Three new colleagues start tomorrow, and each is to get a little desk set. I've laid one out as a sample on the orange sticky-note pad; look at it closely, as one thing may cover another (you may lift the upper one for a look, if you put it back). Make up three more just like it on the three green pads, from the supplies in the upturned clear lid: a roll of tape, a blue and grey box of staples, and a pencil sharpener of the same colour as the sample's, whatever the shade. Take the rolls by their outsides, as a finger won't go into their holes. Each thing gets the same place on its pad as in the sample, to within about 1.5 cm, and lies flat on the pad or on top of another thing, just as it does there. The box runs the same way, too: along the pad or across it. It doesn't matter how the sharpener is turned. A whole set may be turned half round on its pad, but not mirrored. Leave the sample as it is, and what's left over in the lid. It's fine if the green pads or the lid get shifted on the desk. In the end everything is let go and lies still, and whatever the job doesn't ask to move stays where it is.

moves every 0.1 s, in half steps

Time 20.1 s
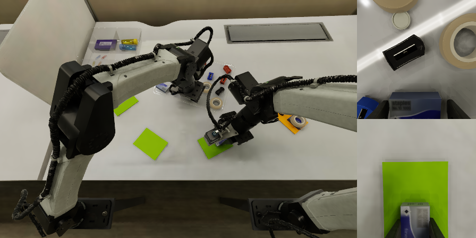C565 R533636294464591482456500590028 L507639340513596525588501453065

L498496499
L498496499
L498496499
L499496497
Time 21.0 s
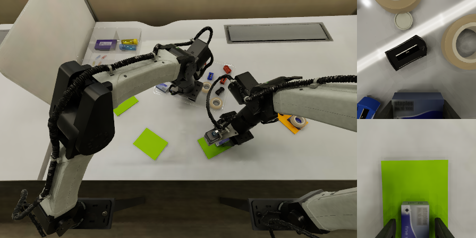C565 R534637294464592483456500590043 L507639340512596525588501453050

L501496498498500499490
L501496498498500499490
L501496498498500499490
R500488500 L501478498
R500476500 L501460498
R500464500 L501444498
R500452500 L503426504
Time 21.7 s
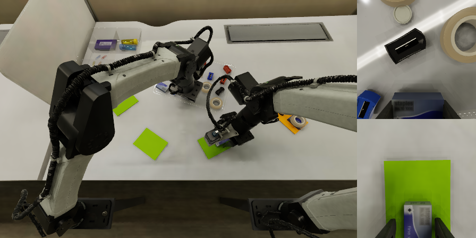C565 R534637293465592482456501590043 L506638339511597523588501453050

R498442504 L480416504505490498490
R497438505 L455412500505480498490
R498446504 L453422501505480498490
R492442521501504503500 L434434499505470498490
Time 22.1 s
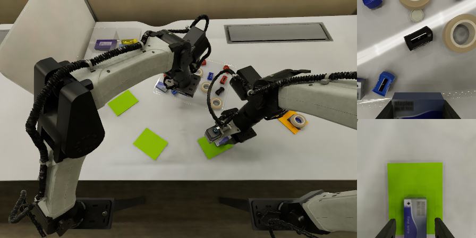C565 R534631294465592482456501590043 L502628338511597523591499459050

R485434539501506503500 L419452498504462500490
R485442539501508503500 L432468498504466502490
R483458547496512503500 L430464506508462502490
R484474550491516500500 L425462507511458501490
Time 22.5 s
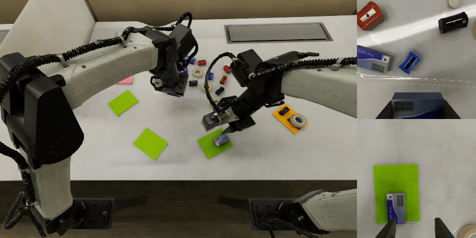C565 R531624301463592487458496591043 L493627335507597521596499473050

R485480544491514500500 L435464506511464501490
R481476556494516504500 L430460515513460500490
R481476562494518504500 L425462516515456501490
R484480555494516504500 L437468514513464502490
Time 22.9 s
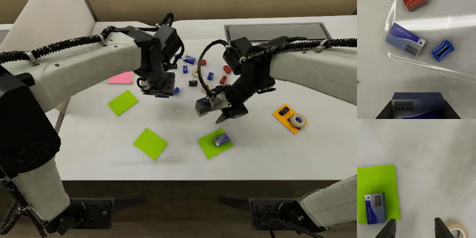C565 R527622311462592488465498593043 L481625332502598520600500494050

R481482560495518506500 L429468514514462503490
R480480564493520505500 L423468511515458501490
R481482556495518506500 L433472509513466502490
R479482561495518506494 L429470514514462503490
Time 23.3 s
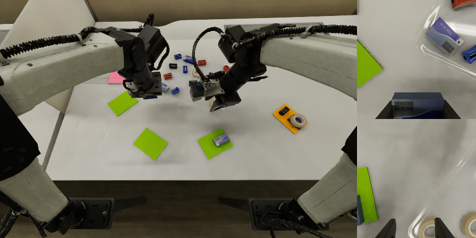C565 R524622320461592490471498596043 L472624330498598520599500510050

R478484563494520508494 L424472514514458503490
R479484556494516508500 L434478507512466504490
R479486561494518508500 L426476510513462504490
R477486564494520508500 L420476509513458504490
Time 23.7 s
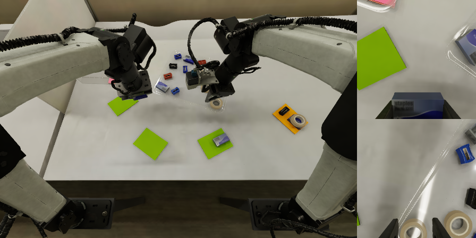C565 R520621331460591493479498598038 L462624329494598520595500530050

R480486555494516508500 L431478508513466504490
R481490557494518508500 L424478509513462506490
R479492561492518507500 L419480507513460506490
R481492556494516508500 L432482507513466506490
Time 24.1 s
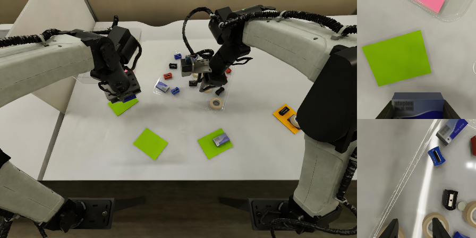C565 R516621341458591497487497599038 L451624328490598518588501548050

R480496559494518508500 L423486507513462506490
R481498556491518509500 L425490507513462506490
R482494554494516508500 L432490507511466505490
R488504543494514508500 L448504510512476508490
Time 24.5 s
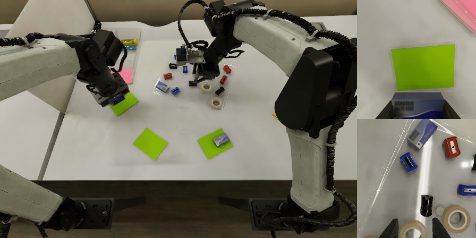C565 R513622351457590500494497600038 L442625327487598515578501562050

R492510530492512507500 L471514514512486508490
R492512530494512508500 L479522514512492508490
R493512528494510508500 L484518519513494506490
R497504521495508506500 L486510520512494508490
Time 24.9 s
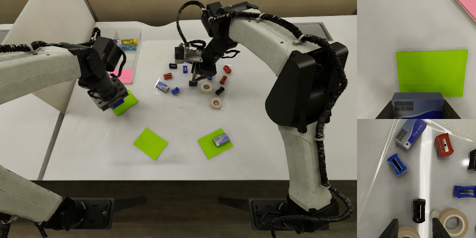C565 R512625355456590501499499600038 L441630326486598516576500565050

R497504514496506507500 L486500520510496507490
R501506507496504507500 L484496519509496509490
R501510507496502507500 L484496514507498508490
R501516507498502508500 L484496514506498510490
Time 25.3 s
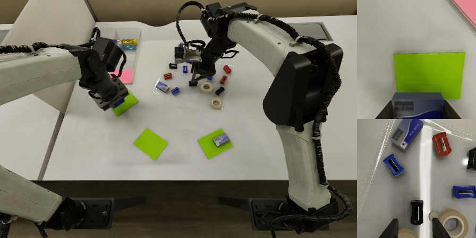C565 R512626355456590500500500600038 L441630327486597518575499566050

R501520507499502506500 L483496512506498510490
R501524507499502506500 L486496511505498509490
R498508513503502508500 L489498508504498506490
R496500516503502508500 L493500505
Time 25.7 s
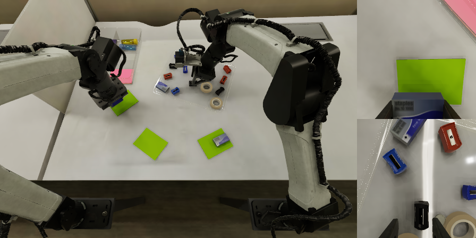C565 R512630354457590498500502600038 L439630328483597520575500567050

R497494514503502508500 L496500503
R497492514503502508500
R497492514503502508500
R497492514503502508500
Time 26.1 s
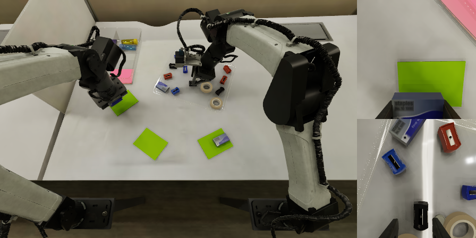C565 R512630354456590499500502600038 L439630328482596520574500567050

R498494513503500508500
R497494510502500505500
R496496507
R496498504
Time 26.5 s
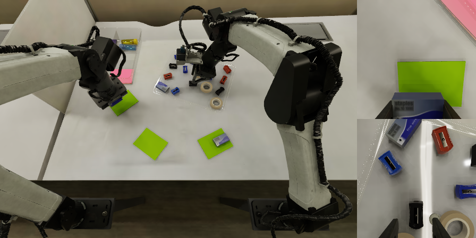C565 R512629356454589500501501600038 L439630328482596520574500567050

hold
R499504497
hold
hold
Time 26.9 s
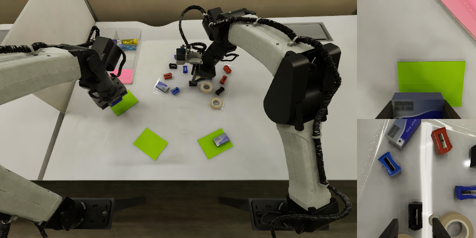C565 R512629356454589500501501600038 L439630328482596520574500567050

hold
R504506497501502498500 L498492513502500501490
R506514496 L495484524505500503490
R506520496 L493496514503500504490
R506520496 L491506505498500504490
R504512502 L493514501
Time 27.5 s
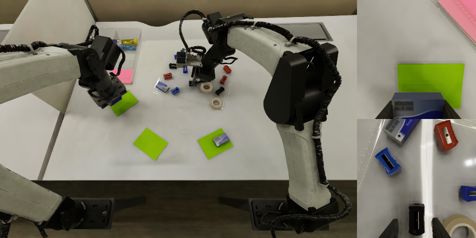C565 R512632355454589499501501600038 L438630329482596520574500567050

R504516500 L496520500
R505518498 L496524500
R506522496 L496526500
R504518500 L496528498
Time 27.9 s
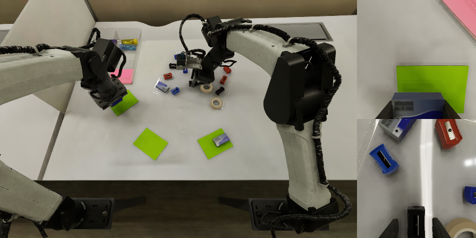C565 R512635355454589500501501600038 L438632329481596520574500567050

R504514500 L496528500
R504510500 L496522500
R506512496 L496520500
R507512495 L496522500
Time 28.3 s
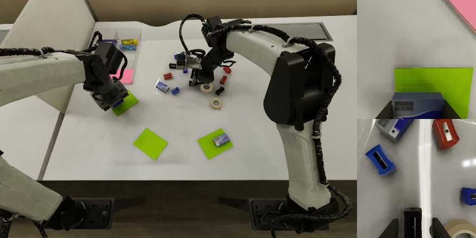C565 R512635356453588501501499600038 L438634329482596520574500567050

R507512495 L496520498
R508510493 L496522498
R508510493 L496520500
R507508495 L496516500
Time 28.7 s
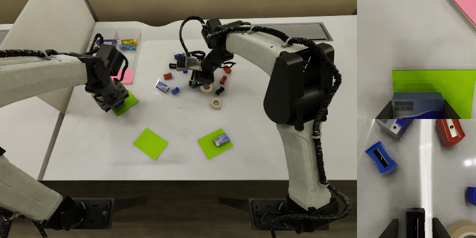C565 R512637355454589500501501600038 L438636329482596520574500567050

R504502500 L496514498
R504498502 L496510498
R504498502 L495510497
R504498502 L496510496
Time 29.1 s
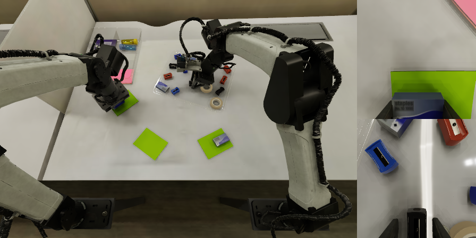C565 R512637355454589500501501600038 L438637330482596520574500567050

R504496502 L496510496
R504496502 L496508496
R504496502 L496504498
R504496502
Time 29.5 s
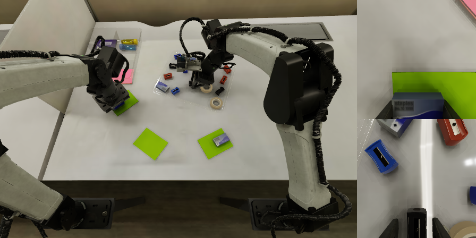C565 R512637355454589500501501600038 L438638329481596519574501567050

R504496502
R504496502
R504496502
R504496502
R504496502
R503496504
R503496504
R501496503
R501496503
R501496503
R501496503
R499496502
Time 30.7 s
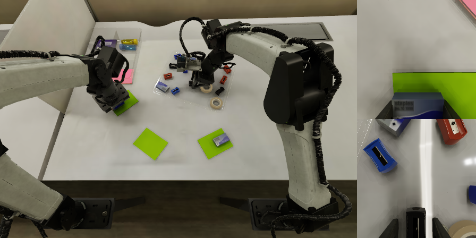C565 R512637355454589500501501600037 L437638329480596519574502567050

hold
hold
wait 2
R499496502500500500472 L500500500500500500516
R500496500500500500472 L500500500500500500516
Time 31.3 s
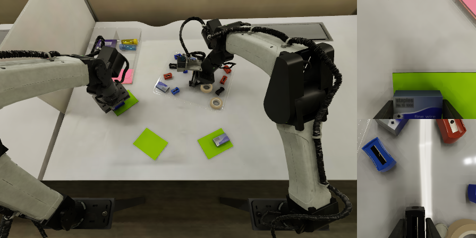C565 R513637356455589501502500600023 L437638329480596519574502567054

R498496499502500501487 L500500500500500500511
R497496501502500501492
R498496499502500501492
R497498496499500502492
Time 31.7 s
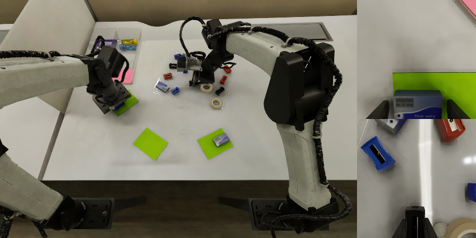C565 R513637356455589501502500600018 L437638329480596519574502567065

R497480496 L500482500
R497462496 L500464500
R496444498 L501448503
R496428500 L501432503
R498424472 L515420514506506501500
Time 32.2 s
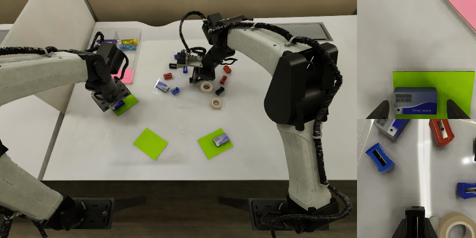C565 R513632357455589502503499600018 L438634330480596519574502567065

R502428441 L529410523507514504500
R507436419 L540406531511518505500
R504452415 L556418536513524506500
R501472416 L565440535509530509500
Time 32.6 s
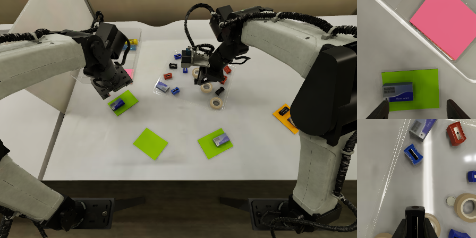C565 R517623345456590501504501600018 L443623338481594527579498561065

R496486413 L568458538508532511500
R485490444503494504490 L549478527505524509500
R485488446504494504490 L548486528505524509488
R489490441506496505490 L556484536507526508488
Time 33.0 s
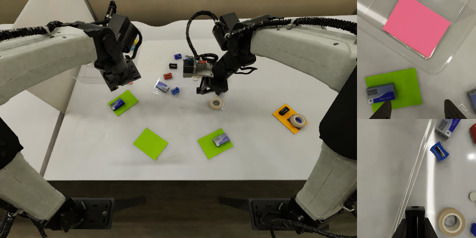C565 R518621335456590501503501600018 L449621342481593532585500552060

R496494418502496505490 L572476553512530508493
R489488441504496506490 L560478541511524505500
R486488446505496507490 L562480542511526505491
R490494439504496506490 L563482549513526504492
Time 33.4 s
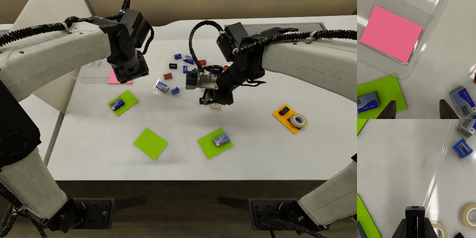C565 R520620322456590501503501600018 L458620349482591538592502540047

R496500418 L576480562518530504500
R490496439 L566482546516526504500
R491496442504498506490 L569482550517526502500
R493502437504498506490 L573482556520528501500
